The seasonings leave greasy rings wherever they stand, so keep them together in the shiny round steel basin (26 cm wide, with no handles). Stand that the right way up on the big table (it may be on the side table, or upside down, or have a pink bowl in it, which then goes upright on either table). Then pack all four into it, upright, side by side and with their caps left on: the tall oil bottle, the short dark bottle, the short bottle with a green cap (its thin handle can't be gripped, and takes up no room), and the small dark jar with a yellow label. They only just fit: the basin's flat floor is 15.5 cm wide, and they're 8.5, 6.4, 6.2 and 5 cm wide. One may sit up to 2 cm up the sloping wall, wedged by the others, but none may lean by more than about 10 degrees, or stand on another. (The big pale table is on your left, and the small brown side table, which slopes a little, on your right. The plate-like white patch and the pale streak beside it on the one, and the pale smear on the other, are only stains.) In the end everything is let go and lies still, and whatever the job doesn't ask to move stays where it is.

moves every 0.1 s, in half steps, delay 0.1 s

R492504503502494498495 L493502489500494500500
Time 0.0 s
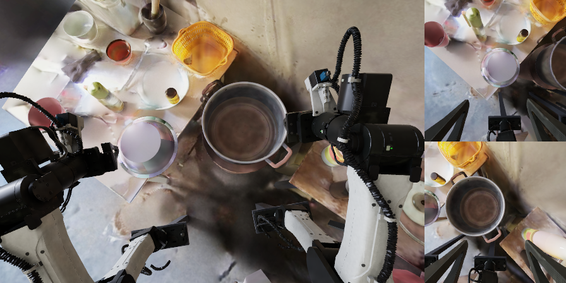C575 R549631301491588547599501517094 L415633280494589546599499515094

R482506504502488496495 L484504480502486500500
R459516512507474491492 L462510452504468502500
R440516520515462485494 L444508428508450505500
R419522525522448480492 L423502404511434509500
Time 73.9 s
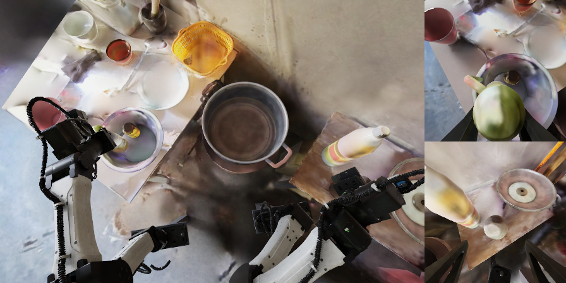C575 R597658257568569525542491410093 L396665299476582552591500542052

L498486502
L498486502
L498488502
L498488502
L498488502
L498488502
L498488502
L498488502
L500490500
L500490500
L500490500
L500490500
L500490500
L500490500
L500490500
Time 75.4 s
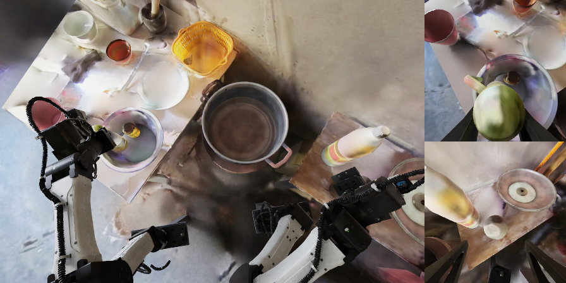C575 R597658257568569525542491410093 L396665300476582552591500542052

L500494500
hold
hold
hold
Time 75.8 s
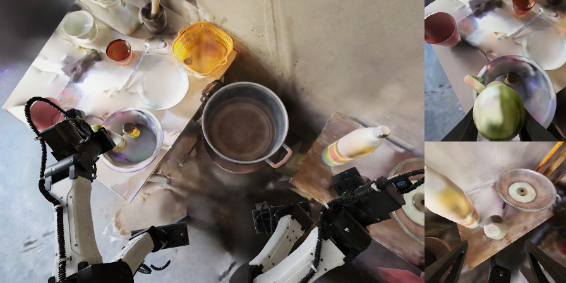C575 R597658257568569525542491410093 L396664300476581553591500542052

R502506502 L500504500
R506514503 L500506502
R514534505 L500514504
R521550508 L501520506
R529562513 L501530510
R532556519504496496500 L501532510
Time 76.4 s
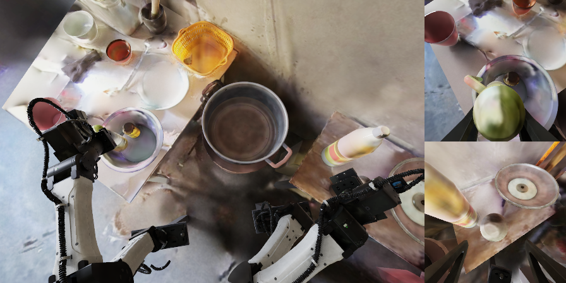C575 R599664256567570522540490409093 L396666300476581554591500542052

R532546523505496494500 L501530512
R530534525507494495500 L499530514
R528528525507494495500 L499532514500500500490
R524522520507496495500 L497534514
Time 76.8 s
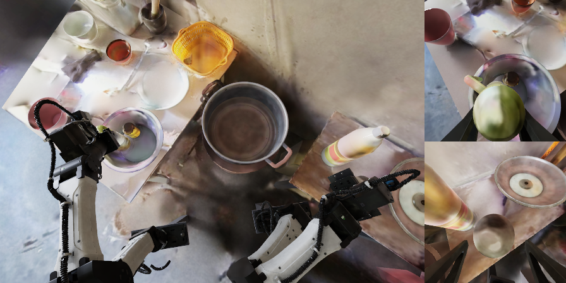C575 R602673257567571522540490409093 L397669301476580555591499542052

R520520518505494494500 L497534512
R515512515504496496500 L495532510
R513512513504496496500 L495534512
R511512513504496498500 L497540510496498500490
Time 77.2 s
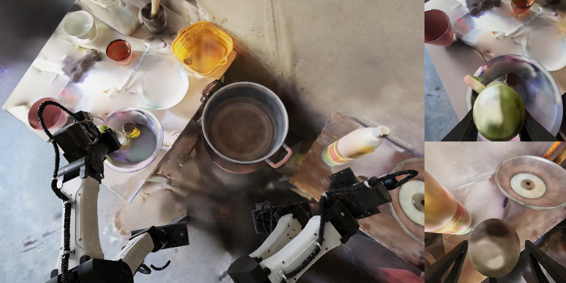C575 R605676258568569523540490409093 L397670302475579556591499541052

R509516513 L497544510
R507514511 L497540508
R505508511 L495534510
R503504508 L493532509
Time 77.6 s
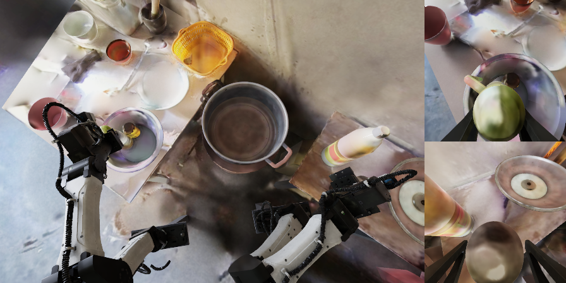C575 R606678258569569523540490409093 L397673302476579556591499541052

R503504508 L493530509
R501506508 L495528508
R501506508 L495526506
R501506506 L495526506
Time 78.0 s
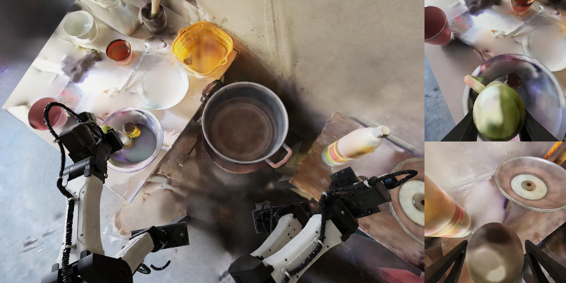C575 R606678258569569523540490409093 L397673302475579557591499542052

R501506508 L495526506
R501506506 L493526505
R501506508 L493526505494500499490
R501506508 L495526506494500499490
R501506508 L495526506494500499490
R501506508 L495526506494500499490
R499506508 L493526505494500499490
R499506506 L495526506494500499490
R500504504 L496524504
R500502504 L496520502
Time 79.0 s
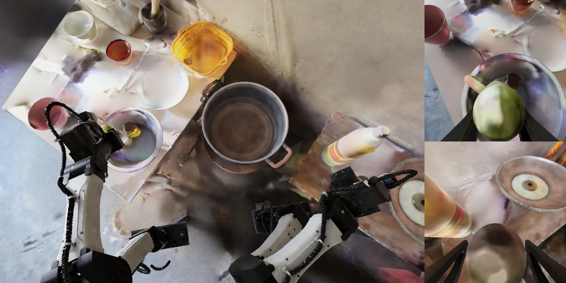C575 R606678259569569524541491409093 L397674303476579557591499541052

L496518502
L496518502
L496518502
L496518502
L496518502
L496518500
L496518498494498499490
L498516496494498499490
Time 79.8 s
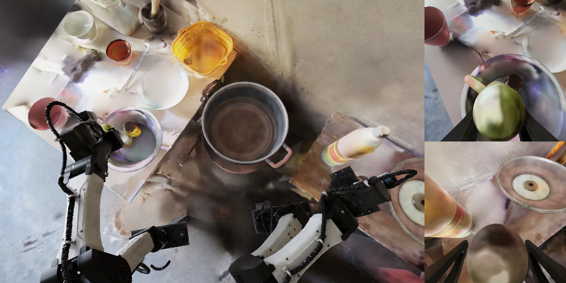C575 R606678259568569524541491409094 L397674304475578557591499541052

L499516494492498499490
L499516492492500499490
R500500500500500500460 L499516492492498499527
R500500500500500500460 L499516492492498499527
